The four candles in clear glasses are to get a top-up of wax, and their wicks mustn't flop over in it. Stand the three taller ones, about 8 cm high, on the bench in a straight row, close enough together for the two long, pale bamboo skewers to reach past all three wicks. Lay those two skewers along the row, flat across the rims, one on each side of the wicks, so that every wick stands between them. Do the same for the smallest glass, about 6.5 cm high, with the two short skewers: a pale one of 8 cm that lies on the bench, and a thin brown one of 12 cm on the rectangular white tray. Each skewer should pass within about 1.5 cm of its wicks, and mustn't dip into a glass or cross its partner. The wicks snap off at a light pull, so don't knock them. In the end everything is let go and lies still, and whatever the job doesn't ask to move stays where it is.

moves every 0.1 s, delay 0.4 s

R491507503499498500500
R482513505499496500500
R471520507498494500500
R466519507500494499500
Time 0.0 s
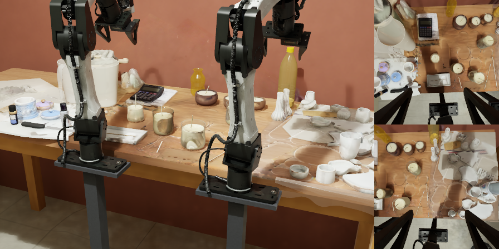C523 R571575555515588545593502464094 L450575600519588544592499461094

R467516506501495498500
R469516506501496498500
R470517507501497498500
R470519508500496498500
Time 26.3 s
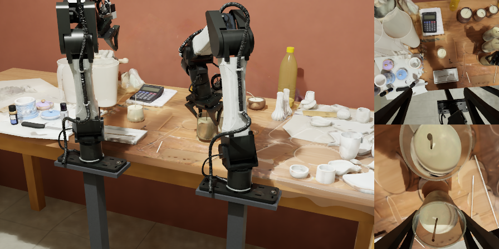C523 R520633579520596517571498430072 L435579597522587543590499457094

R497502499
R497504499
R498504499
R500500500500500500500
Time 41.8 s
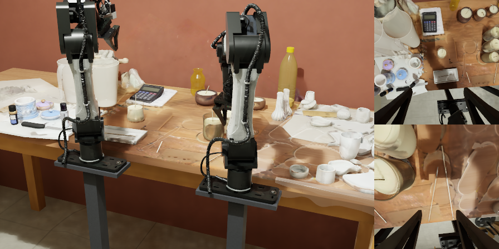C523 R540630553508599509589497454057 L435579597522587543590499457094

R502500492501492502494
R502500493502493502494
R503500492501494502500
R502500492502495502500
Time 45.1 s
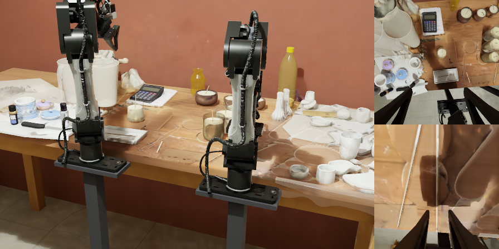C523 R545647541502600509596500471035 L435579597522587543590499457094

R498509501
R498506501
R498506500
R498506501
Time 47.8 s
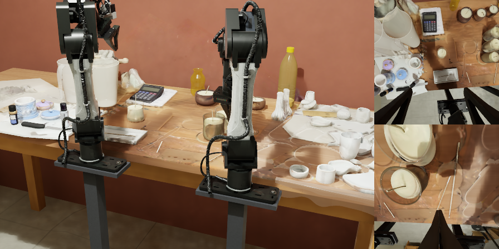C523 R535627566501599511592504460000 L435579597522587543590499457094

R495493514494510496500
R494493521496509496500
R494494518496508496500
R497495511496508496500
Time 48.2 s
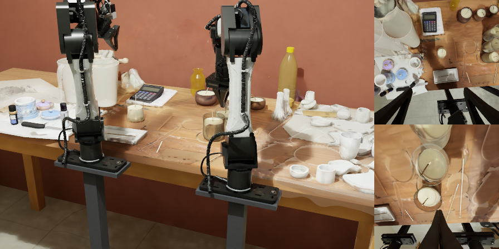C523 R531620578501600509586504449000 L435579597522587543590499457094

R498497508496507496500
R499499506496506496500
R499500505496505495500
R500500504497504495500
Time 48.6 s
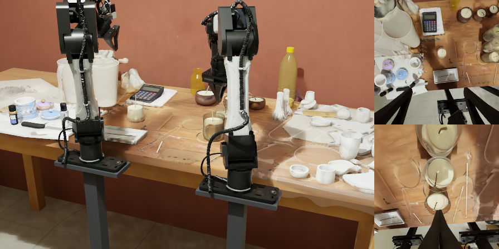C523 R528619585501600509583504444000 L435579597522587543590499457094

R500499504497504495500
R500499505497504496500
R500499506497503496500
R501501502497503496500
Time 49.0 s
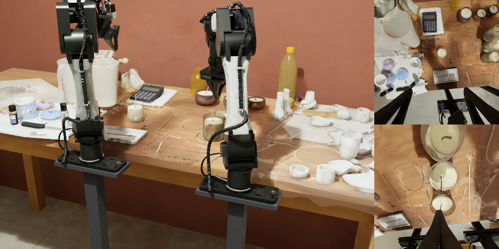C523 R527618589502600508580503440000 L435579597522587543590499457094

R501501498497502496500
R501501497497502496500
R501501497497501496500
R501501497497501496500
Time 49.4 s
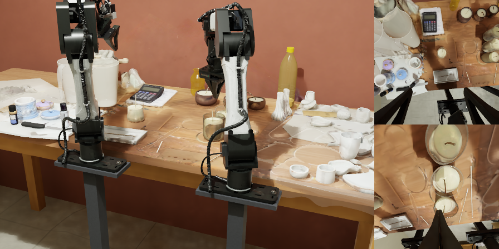C523 R526618591502600509579504439000 L435579597522587543590499457094

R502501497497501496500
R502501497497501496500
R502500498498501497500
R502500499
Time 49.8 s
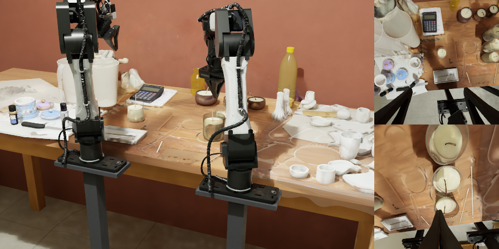C523 R526618592502600508579504439000 L435579597522587543590499457094

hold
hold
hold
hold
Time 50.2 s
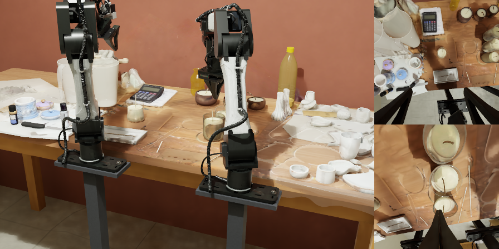C523 R526618591505600506578499438000 L435579597522587543590499457094

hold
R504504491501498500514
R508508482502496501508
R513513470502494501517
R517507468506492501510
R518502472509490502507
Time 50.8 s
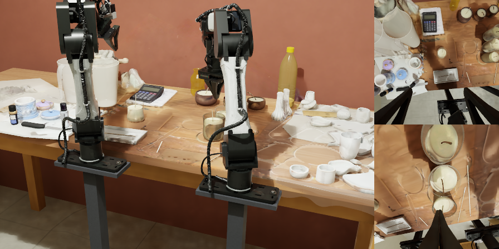C523 R527618591506600505578499438002 L435579597522587543590499457094

R514498486510492502500
R513501486509491502513
R513506481508490502513
R517510470506490502507
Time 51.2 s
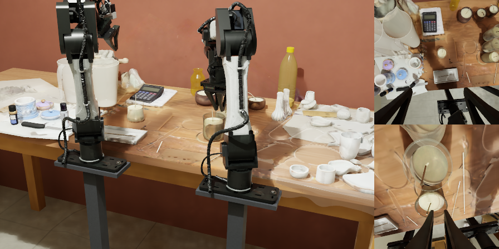C523 R530625577507600500581494442019 L435579597522587543590499457094

R514504478506492502500
R512504482507491502513
R510505482507491502513
R510508478506491503507
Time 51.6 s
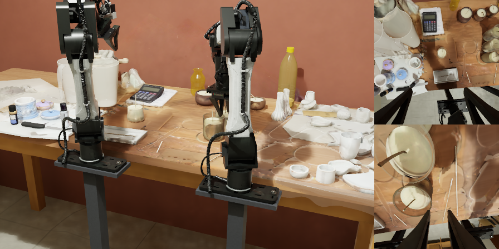C523 R535628567507600501585495447032 L435579597522587543590499457094

R509505482506492503500
R506504489506492503500
R504503492506493503506
R502503493506494503506
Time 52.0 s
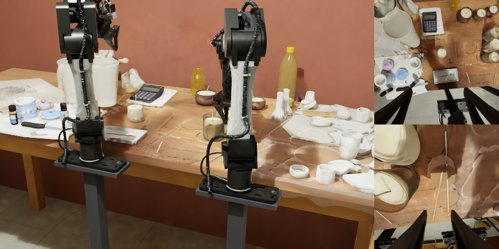C523 R539631559507600502587495452044 L435579597522587543590499457094

R502502493505495503500
R501502495505495504500
R501502495505496504500
R501502495505496504500
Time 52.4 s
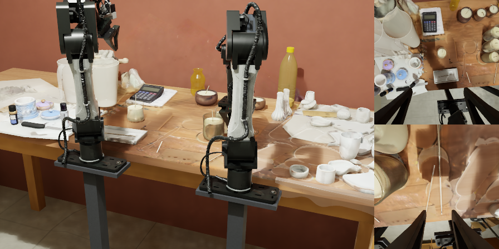C523 R541633555507600503589495455048 L435579597522587543590499457094

R500502494505496503500
R499501498506496503500
R498500500506497503500
R498499502506497504500
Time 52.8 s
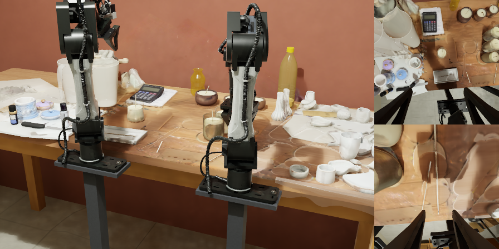C523 R543634551507600502590495457049 L435579597522587543590499457094

R498499502505498504500
R498499502505498504500
R497499502505498503500
R497499502504498503500
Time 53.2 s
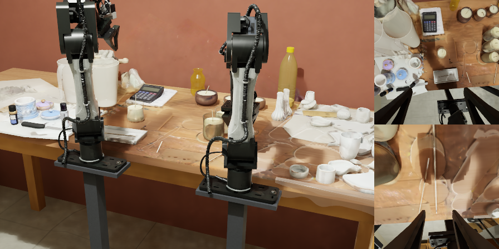C523 R543634550507600503591495459049 L435579597522587543590499457094

R498500502503499502500
hold
hold
hold
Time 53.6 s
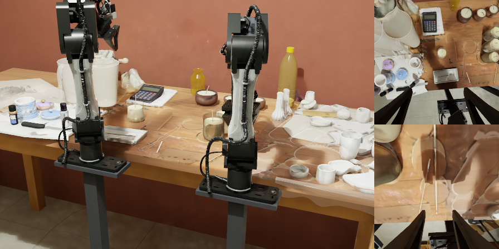C523 R543634550505600505591497460049 L435579597522587543590499457094

hold
hold
hold
R500509503500500500486
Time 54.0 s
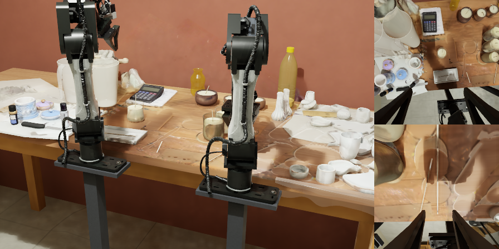C523 R543634550503600507592499460049 L435579597522587543590499457094

R500518507501500499486
R500526506501500499491
R500530506
R500524505
R500520506
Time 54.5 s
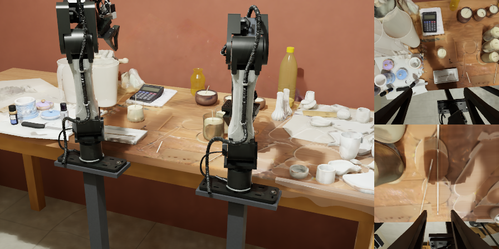C523 R543635551504600508592500460036 L435579597522587543590499457094

R500517506
R500518504
R500517502
R500513502
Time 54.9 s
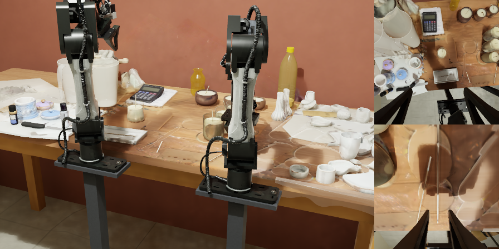C523 R543642551504600508592500460035 L435579597522587543590499457094

R499512501
R499513500497500500500
R499515498497500500500
R499514498496500500500
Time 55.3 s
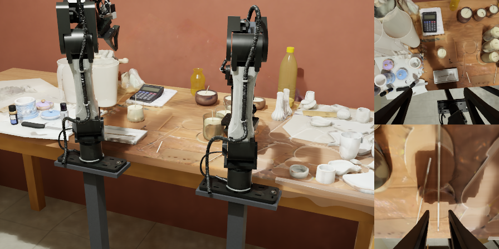C523 R543646551504600509592500460035 L435579597522587543590499457094

R499510498
R499507499
R499506499
R499506499
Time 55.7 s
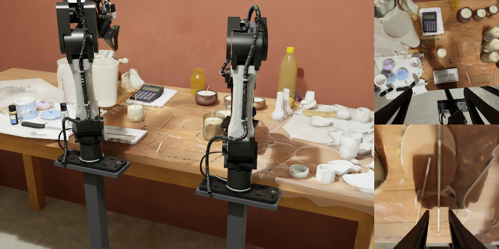C523 R543648552504600509592500460035 L435579597522587543590499457094

R499506499
R500504499
R500503499
R500503499
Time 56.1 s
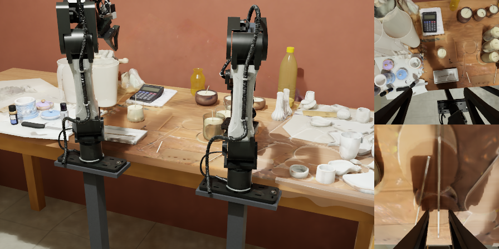C523 R543649552504600508592500460035 L435579597522587543590499457094

R500503499499501500466
R500503499499501500466
R500500498499501500486
hold
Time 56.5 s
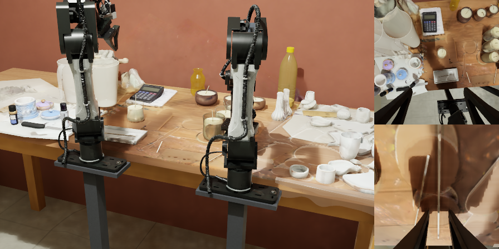C523 R543650551503600508592500460035 L435579597522587543590499457094

R500500498
hold
R500493497
R500486496498501500499
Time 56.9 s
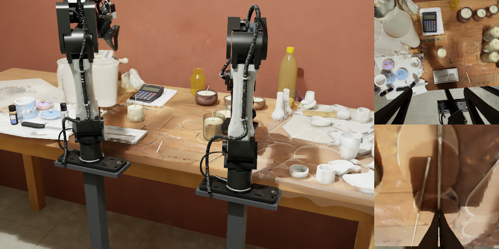C523 R543650552503600508592500460002 L435579597522587543590499457094

R500481497
R500475499499501500499
R500478500
R500483500
R500488498
R500490499
R500490501
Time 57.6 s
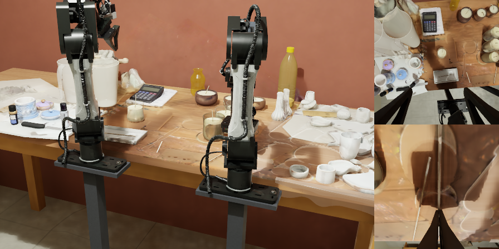C523 R543646552503600508592500460002 L435579597522587543590499457094

R500490501
R500491501
R500494501
R500497500
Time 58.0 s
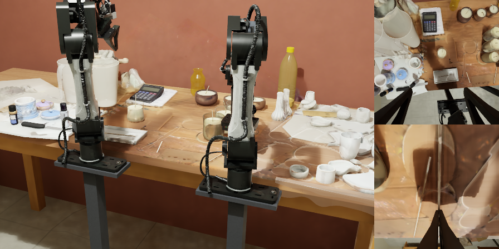C523 R543646551503600506592500460002 L435579597522587543590499457094

hold
hold
hold
hold
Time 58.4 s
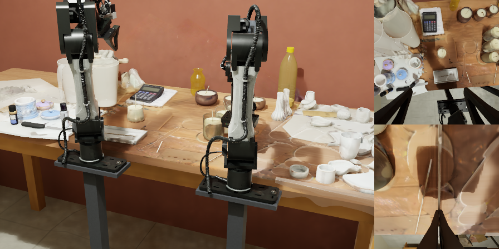C523 R543643552503600507592500460002 L435579597522587543590499457094

hold
R500490501
R498479502499500500499
R492468516499503500499
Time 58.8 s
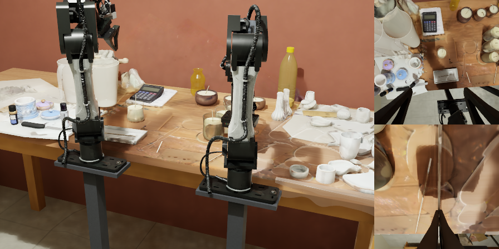C523 R543643551503600507592500460002 L435579597522587543590499457094

R486463527498506500499
R479464535497508500499
R478471535494510499499
R481480528492510499499
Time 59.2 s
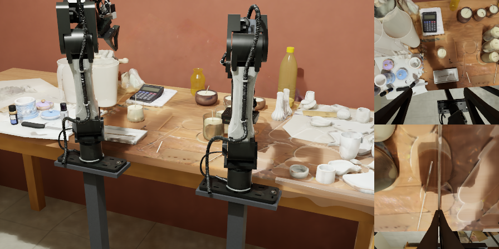C523 R543637554503600509591501458002 L435579597522587543590499457094

R484485525492510498499
R487490521492510498499
R488495521492509497499
R489499519493508497499
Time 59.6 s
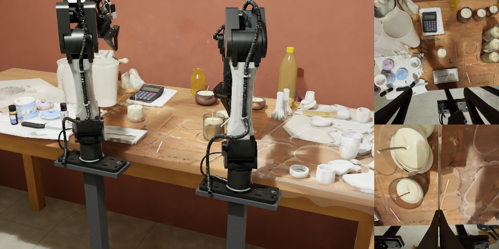C523 R536624569502599513589504454002 L435579597522587543590499457094

R491503516494507497499
R493505512494506497499
R495506509494504497499
R496508508495503497499
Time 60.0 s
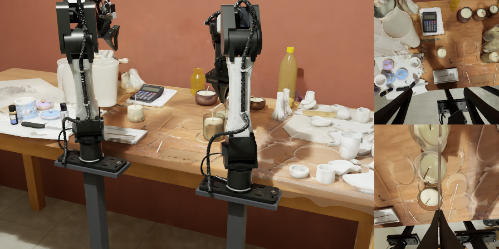C523 R531617580503599511584504446002 L435579597522587543590499457094

R496510506495502497499
R497511505495502497499
R497511506496501497499
R497511506496501497499
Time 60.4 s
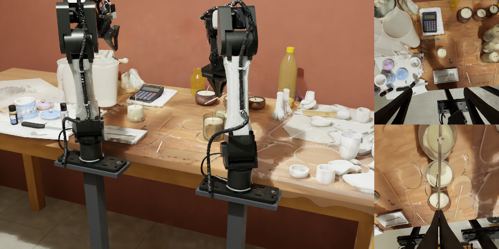C523 R528615586503599510581504441002 L435579597522587543590499457094

R497511506496501497499
R497512505496500496499
R498513503496500496499
R499513500496499496499
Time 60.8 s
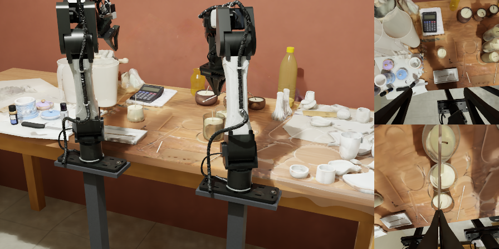C523 R527615589503600509579504439002 L435579597522587543590499457094

R500512500496499497499
R500512500496499497499
R500512500496499497499
R500512500496499497499
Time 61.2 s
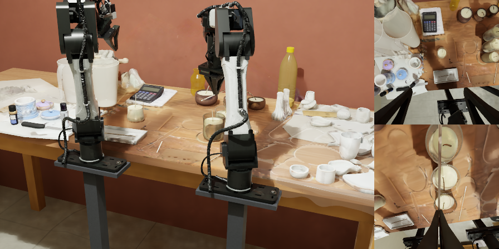C523 R526615590503600509578503438002 L435579597522587543590499457094

R500511499497499497499
R500506499
R501502499
R501502499
R501502499
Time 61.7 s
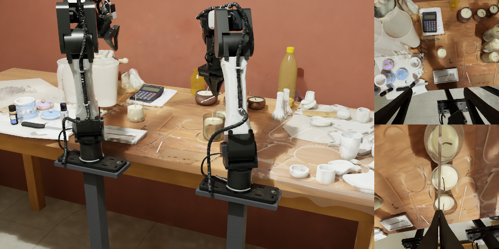C523 R526617591505600507579500438002 L435579597522587543590499457094

R501502499
R500502499
R500502499
R500502499
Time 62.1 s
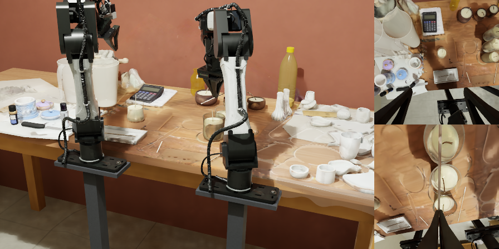C523 R526617591506600507579499438002 L435579597522587543590499457094

hold
hold
hold
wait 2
R499508503
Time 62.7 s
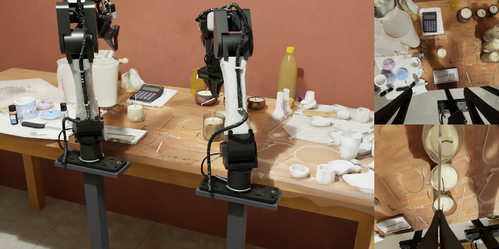C523 R526618590506600506579499438002 L435579597522587543590499457094

R498515505502500500499
R498515506
R498513507503500500499
R499511508504500500499
R499512506503500500499
R499510505503500500499
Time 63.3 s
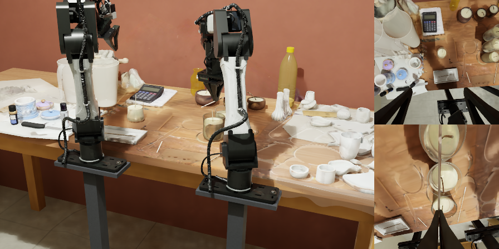C523 R526621589506600504579498438002 L435579597522587543590499457094

R499504507504500500499
R500503505503500500499
R501503504
R502504501
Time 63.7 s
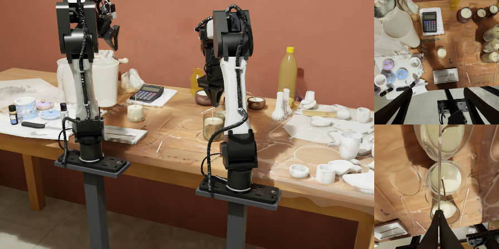C523 R526626589507600505579498438002 L435579597522587543590499457094

R502504501
R502500503
R502496504503500500499
R501496503503500501499
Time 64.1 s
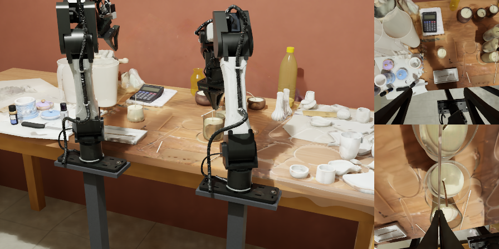C523 R526629589507600504579498438002 L435579597522587543590499457094

R501496504503500501499
R501496504503500501499
R501496503
R501496503
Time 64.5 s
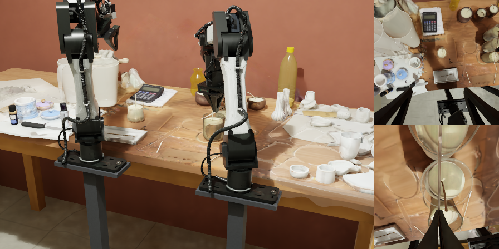C523 R526630589507600504579497438002 L435579597522587543590499457094

R501496502
R500496502
R499496501
R499496501
R499496501
R499497500
R499497499
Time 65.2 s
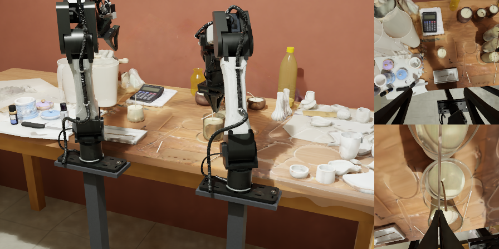C523 R526630589507600505579498438002 L435579597522587543590499457094

R499497499
R499498499
hold
hold
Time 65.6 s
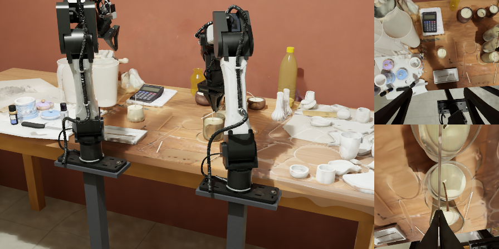C523 R526629590507600507579499438002 L435579597522587543590499457094

hold
R500500499499500500514
R500500499499500500513
R500500499499500500510
hold
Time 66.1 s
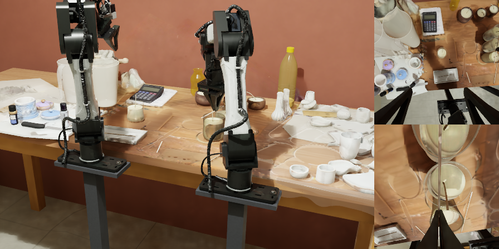C523 R526629590506600507579499438002 L435579597522587543590499457094

hold
hold
R500489497
R500477496
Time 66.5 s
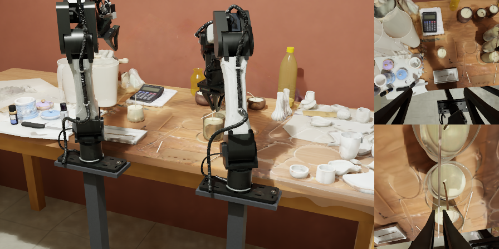C523 R526629590506600507579500438014 L435579597522587543590499457094

R500476482500500500509
R500479468501500500509
R500486459500500500505
R500496455498501500510
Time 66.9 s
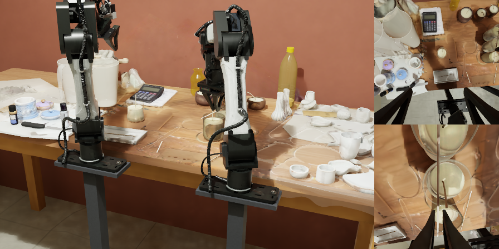C523 R526627589506600506579499438014 L435579597522587543590499457094

R498504455498501500510
R496509454498501500506
R495511456500502500509
R495513461502503501509
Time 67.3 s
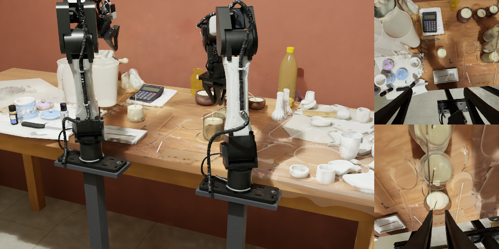C523 R527619580506599509579501438026 L435579597522587543590499457094

R496516464502503501505
R496520470503503501508
R496521476503503501508
R495521482503503501500
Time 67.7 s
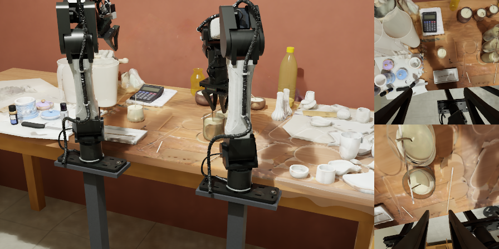C523 R527621564506600505580498440037 L435579597522587543590499457094

R496518488503503501500
R496515492503503500500
R496513494503503500500
R497512495503503500500
